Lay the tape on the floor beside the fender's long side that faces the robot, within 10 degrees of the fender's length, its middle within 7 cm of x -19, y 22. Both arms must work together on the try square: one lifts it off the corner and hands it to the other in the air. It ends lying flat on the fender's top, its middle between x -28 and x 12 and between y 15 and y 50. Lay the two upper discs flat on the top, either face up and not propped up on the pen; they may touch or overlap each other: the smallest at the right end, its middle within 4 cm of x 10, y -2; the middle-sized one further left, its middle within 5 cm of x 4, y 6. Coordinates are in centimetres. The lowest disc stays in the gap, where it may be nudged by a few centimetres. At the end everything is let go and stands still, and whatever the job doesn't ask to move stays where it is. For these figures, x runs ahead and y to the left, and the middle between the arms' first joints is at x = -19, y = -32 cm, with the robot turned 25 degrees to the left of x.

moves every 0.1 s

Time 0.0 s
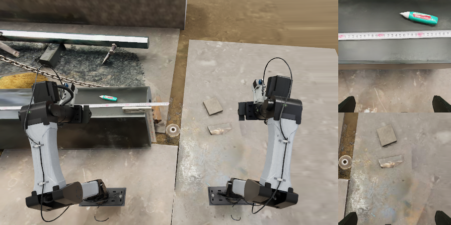C560 R580673350500589546600499501092 L406672348500588548600500500093

L498501502501497501500
L495501503501494501500
L490502506502488502494
L487502509504483503494
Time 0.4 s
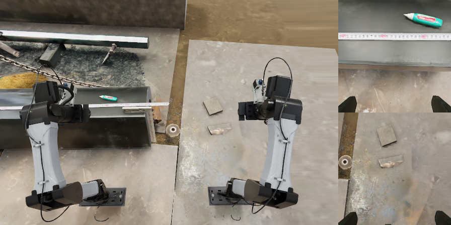C560 R580673350500589546600499501092 L404673349496587549600501506089

L484503511504478504492
L481503510504475504495
L478502510505473505493
L477504510505472505495
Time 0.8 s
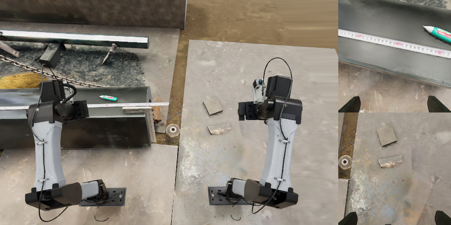C560 R580673350500589546600499501092 L400674353482585550596504527080

L477505511505471505493
L476505511504470505495
L476504511505470506493
L475503511506470506495
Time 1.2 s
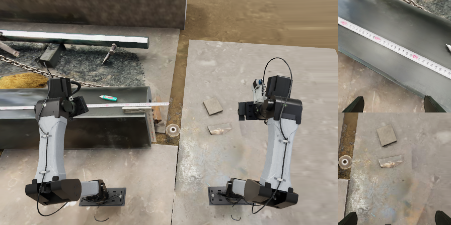C560 R580673350500589546600499501092 L394677357466582546586507551071

L475502510506470506493
L475502510506470506494
L476500512507471507492
L476496513509471508495
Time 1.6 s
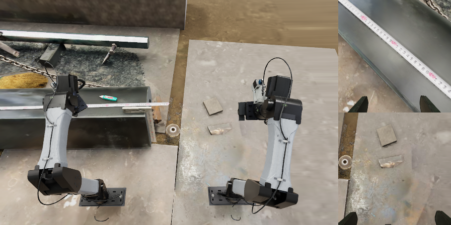C560 R580673350500589546600499501092 L388682360452581534569511571062

L476491514511471508493
L476488514512471508495
L477488513511471509493
L477490512510471509495
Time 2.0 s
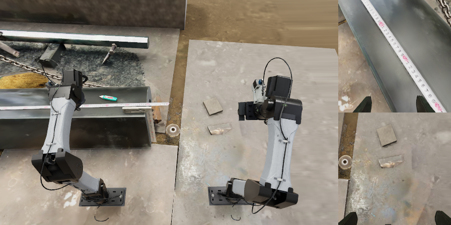C560 R580673350500589546600499501092 L383683364441577525550511586055

L478491513511471509493
L478491513512471509495
L478490513512472509493
L477490513512472510495
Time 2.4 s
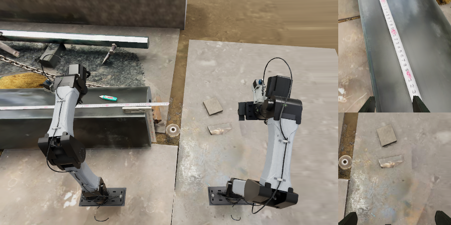C560 R580673350500589546600499501092 L378685368431572508523511597045

L483489510511480508500
L484492509510483508500
L485493506507486507500
L485495507506487507500
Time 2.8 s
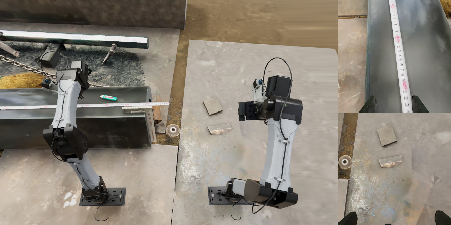C560 R580673350500589546600499501092 L375686370428569501509507599044

L488496505505490506500
L490496504504493505500
L492495504503495505500
L492497504501497505500
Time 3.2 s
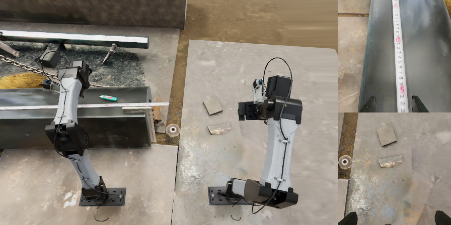C560 R580673350500589546600499501092 L374688372427568497502506600044

L492500504500497504500
L493500504500498504500
L493497503501498504500
L493494502501498504500
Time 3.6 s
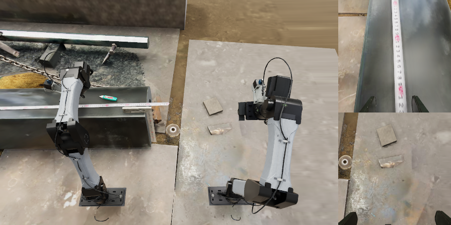C560 R580673350500589546600499501092 L374690372427568496501508600044

L493493501501498504500
L493493502502498504500
L493493502502498504500
L493492501502498504500
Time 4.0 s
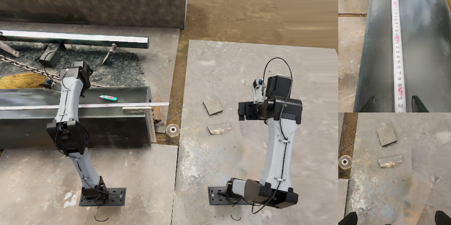C560 R580673350500589546600499501092 L373689373427568495501508600044

L494494501501498503500
L496496500
L498498501
hold
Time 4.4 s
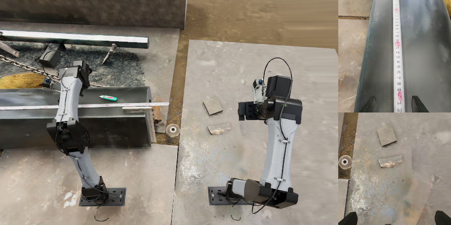C560 R580673350500589546600499501092 L372688373425566495499507600044

hold
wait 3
L499507501498500500500
L498514501496500500500
L498520502494499500500
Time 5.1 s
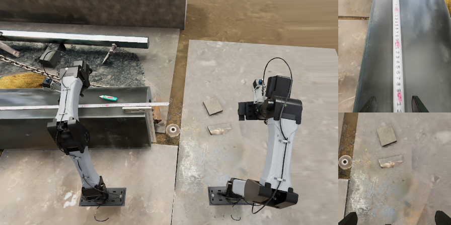C560 R580673350500589546600499501092 L372689373425566494499508600044

L497525501492499499500
L498525502493499499500
L499521501494500499500
L500518500495500499500
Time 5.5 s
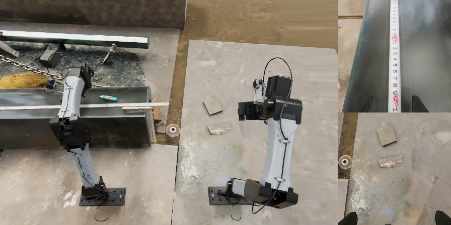C560 R580673350500589546600499501092 L371695374425565489498514599044

L500517500494500499500
L500515499495500499500
L500511499497500499500
L500506498
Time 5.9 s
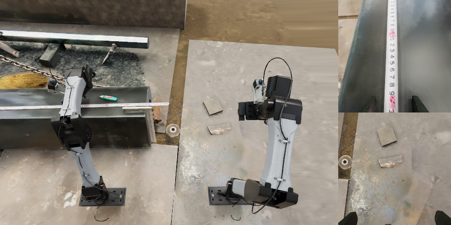C560 R580673350500589546600499501092 L371697375425565487498517599044

L501505498
L501505497498500500460
L501505498498500500460
L501505498498500499481
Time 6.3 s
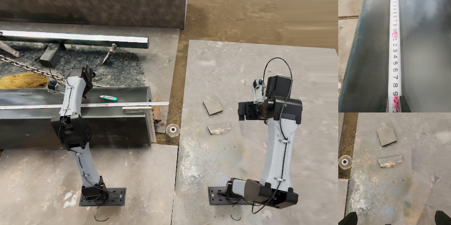C560 R580673350500589546600499501092 L371697375425565487498517598015

L501504498499500499486
L501504498499500499486
L502504498499500499486
L502498498502500498490
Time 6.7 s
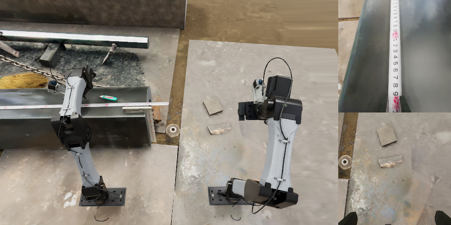C560 R580673350500589546600499501092 L370697375424564487498518598015

L502491497505500498490
L502482496508500498490
L502472495512500498490
L502460493518501498490
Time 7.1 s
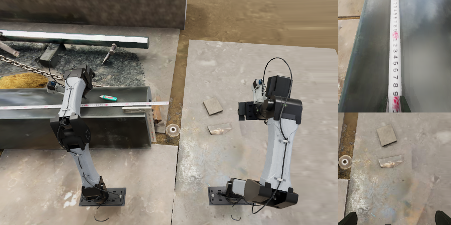C560 R580673350500589546600499501092 L371696374425565490498513599015

L502448492523501499490
L501443489523501499490
L501446490521501499490
L501459492516501499490
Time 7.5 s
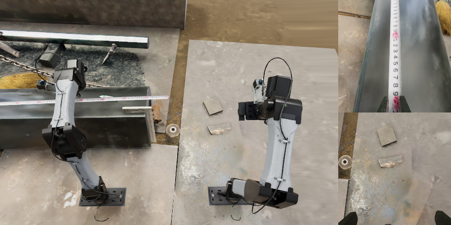C560 R580673350500589546600499501092 L370683372425566503497491600015

L502469494513502499490
L502478497509502499490
L502482496506502500490
L501484496504502500490
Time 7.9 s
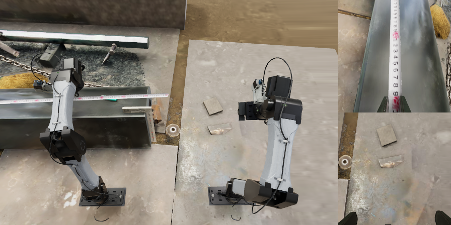C560 R580673350500589546600499501092 L371680372425566507497485599015

L501484496504502500490
L501483496504502500490
L501483496504502500490
L501485497504501500490
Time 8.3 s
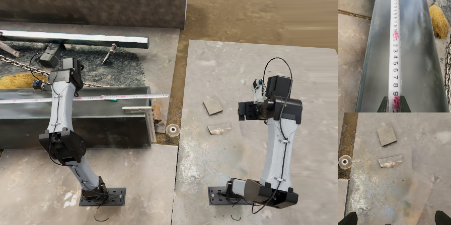C560 R580673350500589546600499501092 L371678371425566509498484599015

L500489499503501500490
L500494501
L500496502
L500496502
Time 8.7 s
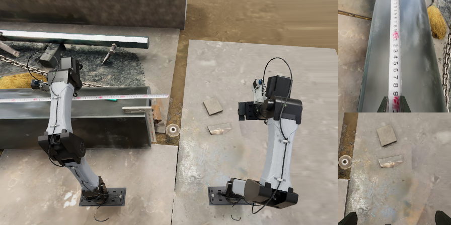C560 R580673350500589546600499501092 L371677371425566510498483599015

L500497501
hold
hold
hold
L500500494
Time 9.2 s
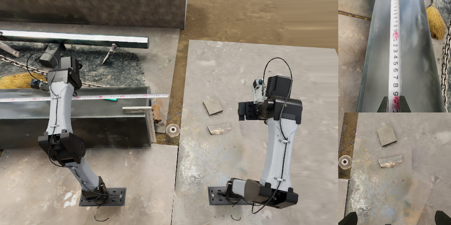C560 R580673350500589546600499501092 L371676371425565511498482598015

L500499487
L499500471498500500490
L499503460495500500490
L499505466495500500490
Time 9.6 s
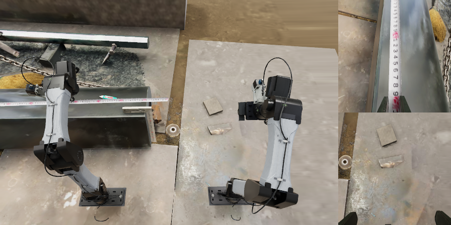C560 R580673350500589546600499501092 L371673362425565512498480598015

L499507467495501500490
L499510464494501499490
L499511457492501499490
L499508469494501499490
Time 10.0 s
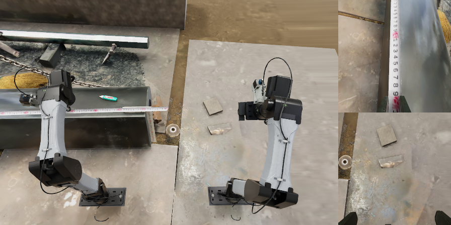C560 R580673350500589546600499501092 L370673350425565511498482598015

L500512470494501499490
L500518467493501499490
L499521460492501499490
L499525461493501499490
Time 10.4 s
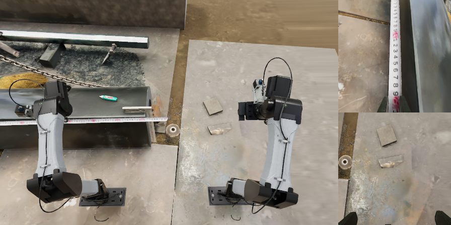C560 R580673350500589546600499501092 L370674338424565510498483599015

L499531463493501499490
L500532473492502498490
L501540480492502498490
L501546484493502498490
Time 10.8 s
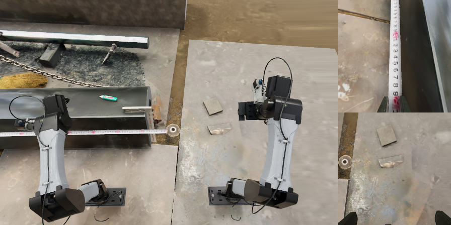C560 R580673350500589546600499501092 L370682330424564510498483599015

L501545486492501498490
L501546489492501498490
L501549493494501498490
L502552493493501498490
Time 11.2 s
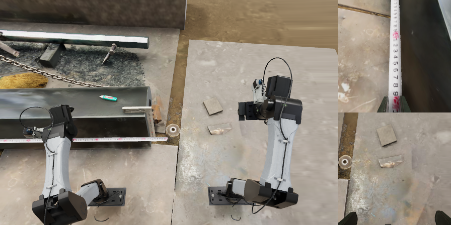C560 R580673350500589546600499501092 L370694327424565509499484599015

L502553493493501498490
L502554494494500498490
L502556493493500498490
L503542493493500498490
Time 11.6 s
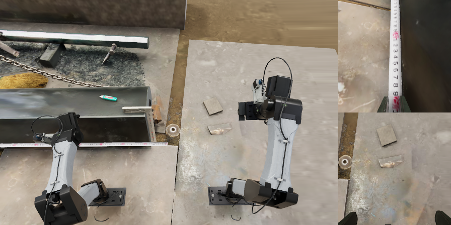C560 R580673350500589546600499501092 L370707327424565510499485599015

R497501501501499501500 L503543492493500498490
R494503501501497502500 L502548494494500498490
R491503502502496503500 L503559492492500497490
R492500501503496503500 L503548490491500497490
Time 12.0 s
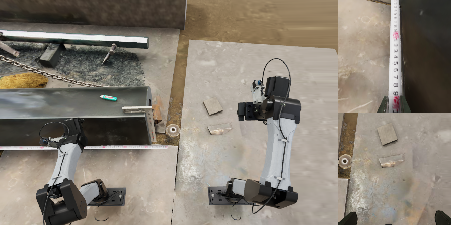C560 R580674351499589545600500501092 L370718328424564510499484599015

R486501502505493505495 L504547489492500497490
R480502503506490506495 L503549491494500498490
R475503503507488508500 L503559489492500498490
R479501502505490506500 L504547486490500497490
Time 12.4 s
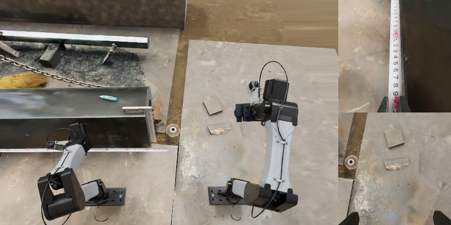C560 R577676352493587549600504507088 L369728329424564511500482598015

R475502502506489508495 L505546484490500497490
R471504504508486509495 L503548488493500498490
R469505503507485510500 L504553485492500498490
R464506503508483511500 L505556481490500497490
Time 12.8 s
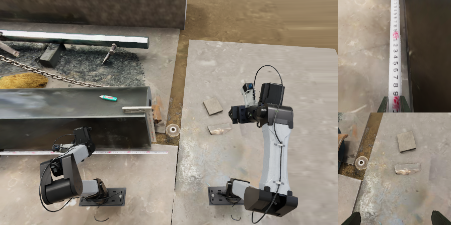C560 R570680354481583552598511518084 L369741330424564511500482598015

R461506505509481512500 L505555482491500497490
R466504501507484511500 L506546481490500497490
R464504501508483512491 L507545479490500497490
R460505503510481513491 L506545482492500498490
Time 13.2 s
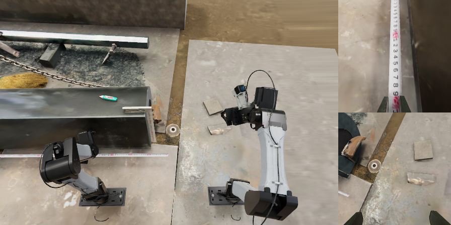C560 R561684356466577554593518533078 L369753330424564511499482598015

R455508503510478515492 L506546480491500497490
R453509502509477516500 L507543477490500497490
R453509501509477516493 L507534479492500498490
R452508500509477516495 L507530479492500498490
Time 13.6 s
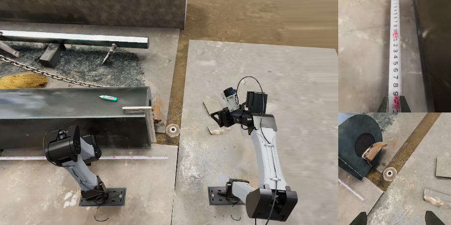C560 R551688359448567553583524550070 L369762330424564511499483599015

R453509499509477516494 L506526479492500498490
R454510499508476516495 L506523480492500498490
R455512499507476516493 L506520480492500498490
R455513498506476516495 L506518481493500498490
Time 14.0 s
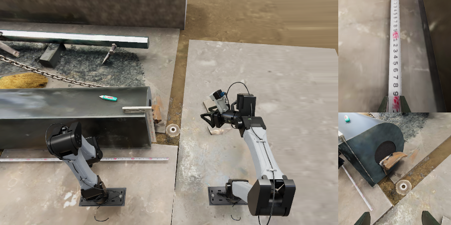C560 R536693362427550546564527572061 L369767329424565510499484599015

R455512497506476516493 L505514483493500498490
R456512496506476516495 L506512482493500498490
R457513495505477516494 L505510484493500498490
R458514494504477516495 L505510483493500498490
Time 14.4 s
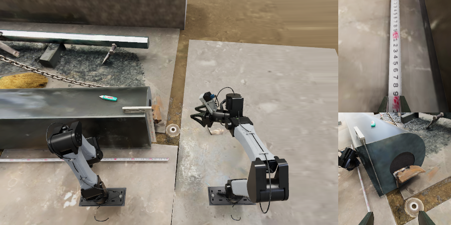C560 R525697365414536536546524585054 L369768329425565510499484599015

R459514493503477516493 L505510484493500498531
R460515493501477515495 L505510484493500498531
R462516492500477514494 L505509485494500498522
R464516491499478513500 L504506488496500499500
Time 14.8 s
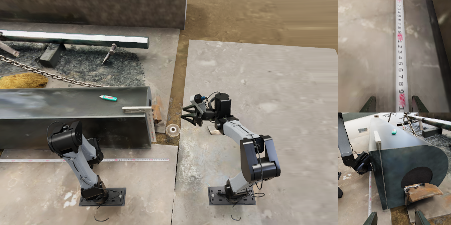C560 R510702367403518517521517596045 L370770326425566507499489599044

R464515491498481511495 L503500492
R463515490496483509500 L501494497
R461514491494487506500 L501485500
R461513493493491504500 L501477505503500501500
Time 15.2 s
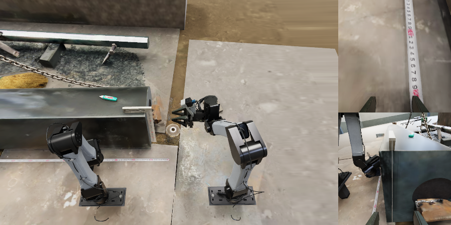C560 R498707365400509502504516599041 L371769323427568503499495600044

R472506497494495502500 L500478508505500502500
R479501502495498501500 L501477508506500502500
R484498506 L503476504504499502500
R484498507 L504473505506499502500
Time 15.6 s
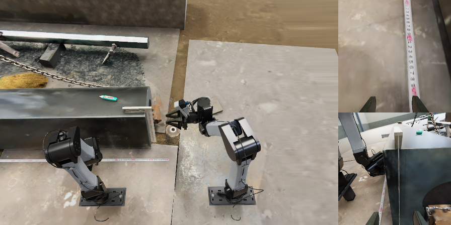C560 R493709363400508498500520598041 L372765322427569502499496600044

R488499506 L503475508507499502500
R492498506 L502478507507499503500
R494496506 L502481506506499503500
R495496505 L501483506506498503500
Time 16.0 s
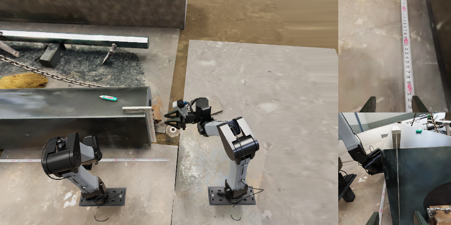C560 R491710363400508499500521598041 L373759322427569503500495600044

R495496505 L500485505506498503500
R495496504 L500484506506498503500
R496497503 L500483507506499503500
R498498502 L500483508506499503500
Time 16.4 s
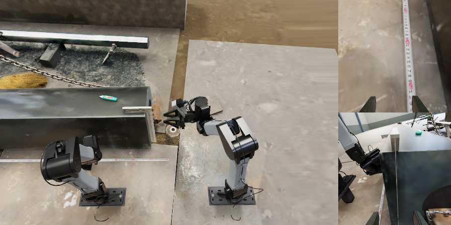C560 R490709364400508498500521598041 L374757321427569503500495600044

L499486509506499503500
L498489509506498503500
L498490509506498503500
L498490509506499503500
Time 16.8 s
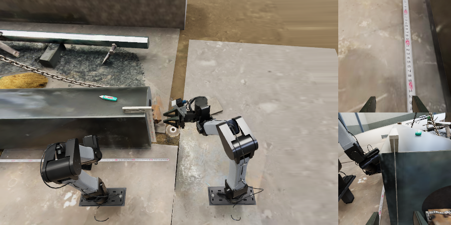C560 R490709364400508498500521598041 L375756321427568503499495600044

L498490510506499503500
L497492509505499502500
L498494507504499501500
L499496505
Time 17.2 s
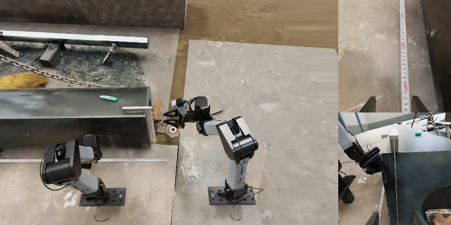C560 R490709364400508498500521598041 L374754323426567505499491600044

L499498503
hold
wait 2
R491500500
R482501500501500500500
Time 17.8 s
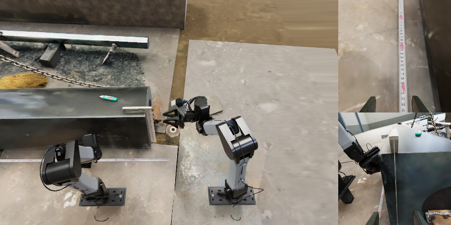C560 R488709364400507498500520598041 L374754324426567506498490599044

R471502500
R465503502501501499500
R465503503
R467502505501503499500
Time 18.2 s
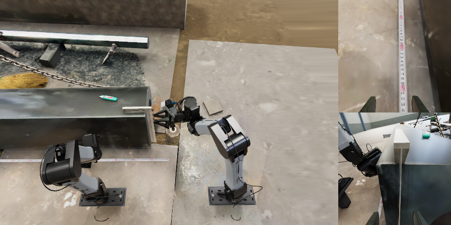C560 R476709363400507496498517598041 L374754324426567506498490599044

R475503505500504499500
R482504505499504499500
R491504504498503499500
R497503504
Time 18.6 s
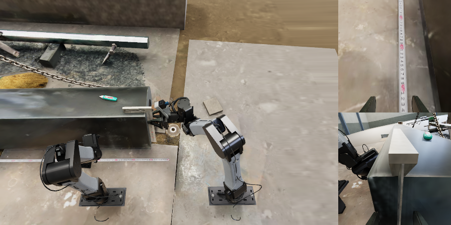C560 R470710364400508498499517599041 L374754324426567506498490599044

R500502503
R500501502
R500502501499501500460 L503496500500501500500
R500502501499501500460 L505492500501502499500
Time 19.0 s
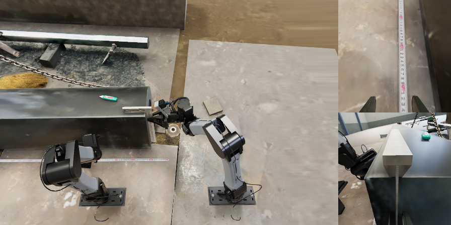C560 R470710364400508499500517599009 L374753323426567506499490599044

R500502501499500500485 L509482500503504498500
L513476502504506497500
L518471502506508496500
L520469503506509495500
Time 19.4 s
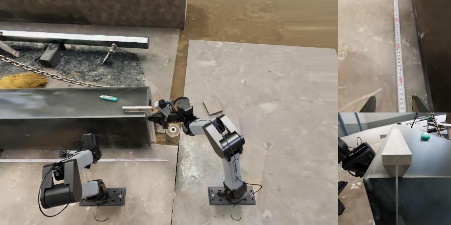C560 R470710365400508499501517598002 L377746323427568511503488599044

L521466505507509495505
L522464507508509495505
L518471507508507495500
R504497500 L519470506508507495500
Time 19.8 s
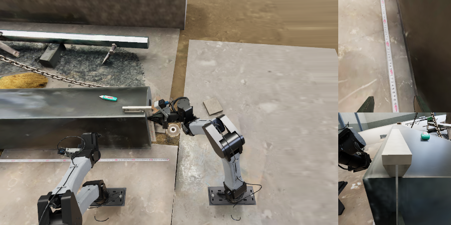C560 R470710365400508499501517598002 L383734324431569523513481597049

R507493501 L521469504507507494500
R510489501 L523464505508508494500
R509489500 L516473506508505495500
R514482501 L517474504507506494506
